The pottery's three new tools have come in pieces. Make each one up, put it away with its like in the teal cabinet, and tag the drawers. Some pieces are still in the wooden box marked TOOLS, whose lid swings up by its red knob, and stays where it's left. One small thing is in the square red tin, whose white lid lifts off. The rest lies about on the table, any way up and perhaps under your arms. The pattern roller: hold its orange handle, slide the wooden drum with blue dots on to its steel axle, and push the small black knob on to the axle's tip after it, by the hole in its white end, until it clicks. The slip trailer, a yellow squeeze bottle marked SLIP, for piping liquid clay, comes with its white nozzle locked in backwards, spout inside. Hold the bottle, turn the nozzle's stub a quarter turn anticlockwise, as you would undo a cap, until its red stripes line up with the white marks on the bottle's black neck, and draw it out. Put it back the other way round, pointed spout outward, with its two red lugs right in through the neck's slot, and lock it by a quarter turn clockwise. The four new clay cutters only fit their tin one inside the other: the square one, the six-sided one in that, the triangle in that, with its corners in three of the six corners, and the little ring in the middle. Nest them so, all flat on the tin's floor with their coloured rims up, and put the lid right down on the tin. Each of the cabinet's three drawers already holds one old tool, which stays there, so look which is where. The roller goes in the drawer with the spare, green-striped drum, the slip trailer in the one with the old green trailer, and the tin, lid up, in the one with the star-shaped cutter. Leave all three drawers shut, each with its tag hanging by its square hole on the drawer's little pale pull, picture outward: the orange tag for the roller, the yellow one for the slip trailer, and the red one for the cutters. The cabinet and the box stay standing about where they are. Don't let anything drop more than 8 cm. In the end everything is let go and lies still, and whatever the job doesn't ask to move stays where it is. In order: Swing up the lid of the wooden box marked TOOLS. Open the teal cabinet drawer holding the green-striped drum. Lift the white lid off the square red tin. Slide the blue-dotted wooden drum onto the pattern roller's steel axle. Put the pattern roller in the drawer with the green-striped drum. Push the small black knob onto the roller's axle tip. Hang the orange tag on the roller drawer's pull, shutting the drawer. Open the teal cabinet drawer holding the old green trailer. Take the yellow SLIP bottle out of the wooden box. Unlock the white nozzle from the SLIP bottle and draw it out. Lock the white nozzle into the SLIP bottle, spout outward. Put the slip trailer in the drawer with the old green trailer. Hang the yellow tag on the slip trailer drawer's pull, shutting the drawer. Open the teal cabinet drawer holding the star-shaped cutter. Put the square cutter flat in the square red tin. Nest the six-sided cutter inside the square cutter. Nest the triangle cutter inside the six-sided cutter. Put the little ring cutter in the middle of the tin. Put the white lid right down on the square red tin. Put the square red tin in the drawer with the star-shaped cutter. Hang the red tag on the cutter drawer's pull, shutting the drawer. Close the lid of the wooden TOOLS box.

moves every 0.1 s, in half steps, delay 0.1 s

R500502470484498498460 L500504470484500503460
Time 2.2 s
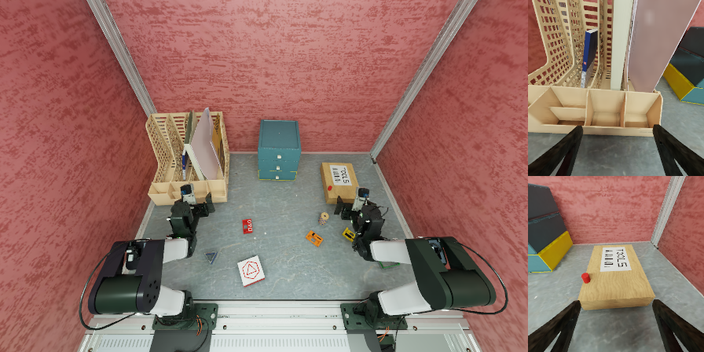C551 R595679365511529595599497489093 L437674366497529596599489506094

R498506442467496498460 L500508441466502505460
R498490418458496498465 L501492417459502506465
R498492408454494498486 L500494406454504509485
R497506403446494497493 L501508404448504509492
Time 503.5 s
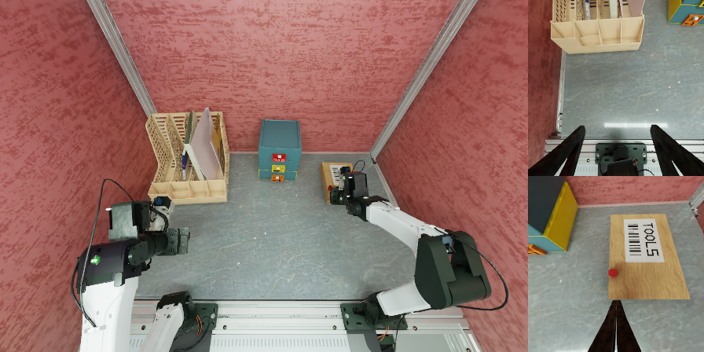C551 R582678371503571570600499497000 L437644310501586551600499500087

R502494501
hold
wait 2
R504498472492500497540
R511496442482500496540
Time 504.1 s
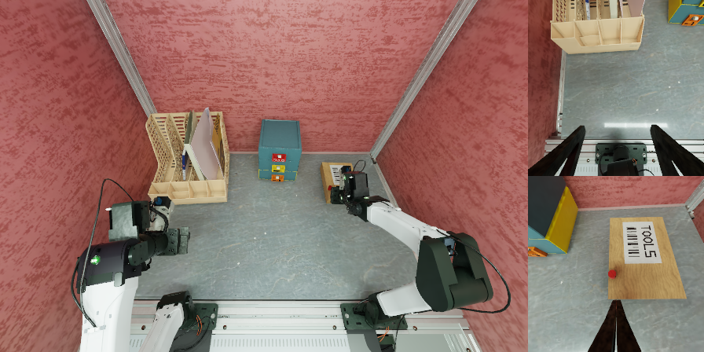C551 R582677371503571570600499496007 L437644310501586551600499500087

R513496424479498494525
R517496413476498496500
R518502404474496495500
R521508395472496496500
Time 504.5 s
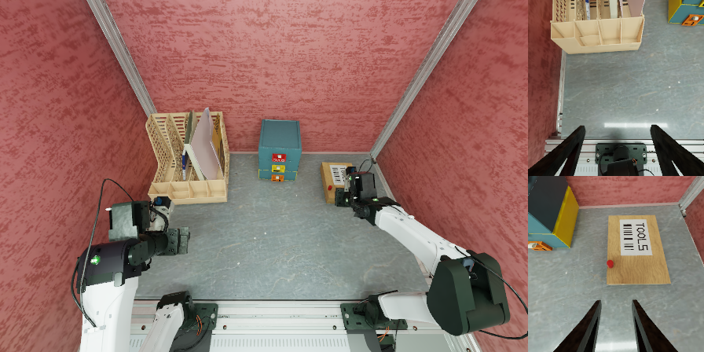C551 R583670363504573568600498496039 L437644310501586551600499500087

R517520419474496495500
R515518418474496497500
R514516416474494497500
R516504404475494499500
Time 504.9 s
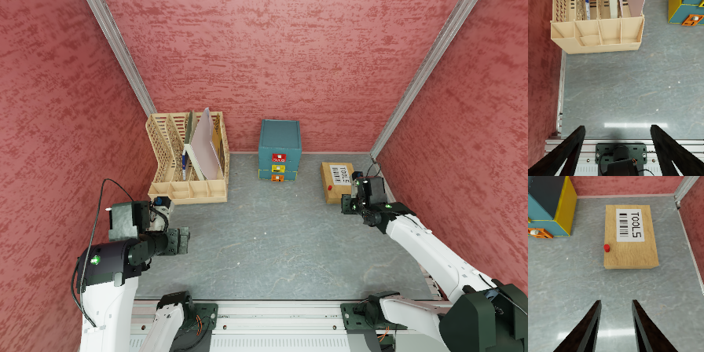C551 R585667352505577563600497496039 L437644310501586551600499500087

R517494400477494500500
R518496398475492499500
R515500401473492499500
R512496402472492500500
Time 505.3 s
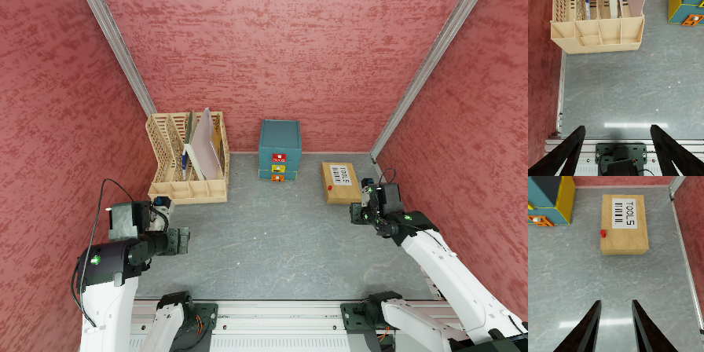C551 R588661338505580559600496497039 L437644310501586551600499500087

R512486404474492501500
R511482406476492502500
R513472400480490503500
R514464397481490506500
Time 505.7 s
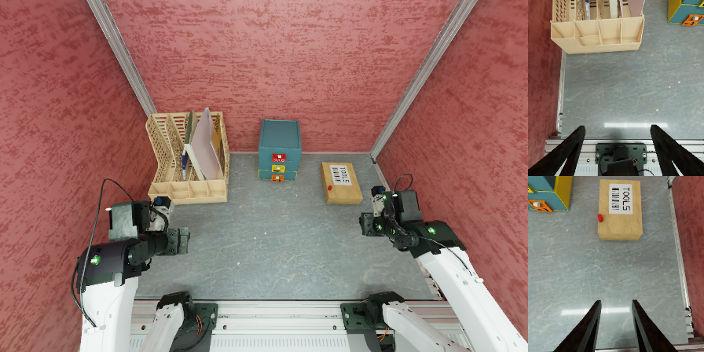C551 R591656327505584555600496498039 L437644310501586551600499500087

R517458406485494505500
R515460418488496504500
R503486446486494503500
R495504466486492503500
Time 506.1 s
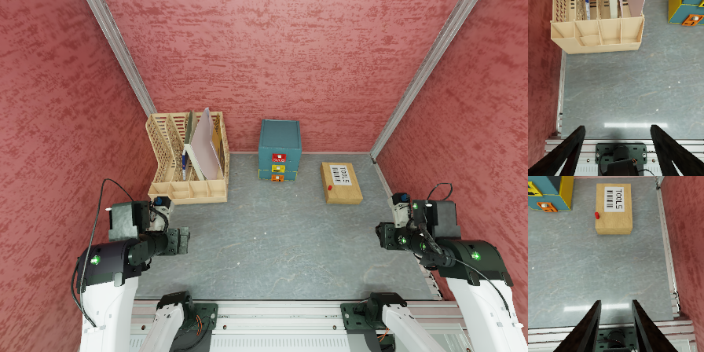C551 R596645313505583556600497496039 L437644310501586551600499500087

R489518483486490503500
R490516492488492504500
R491514497492494504500
R492512499492494504500
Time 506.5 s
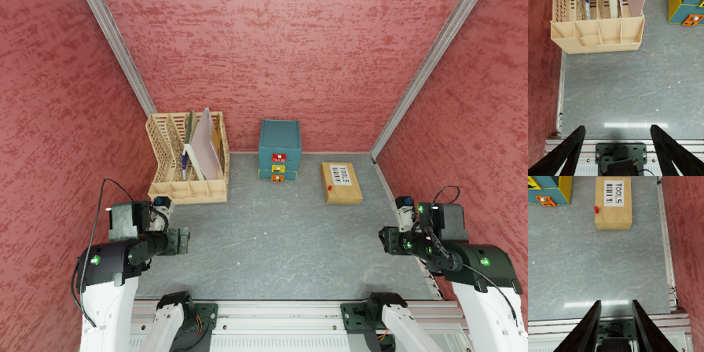C551 R596645310504585553600497497039 L437644310501586551600499500087

R494510500494494504500
R496510501495496502500
R498506499
R498504499
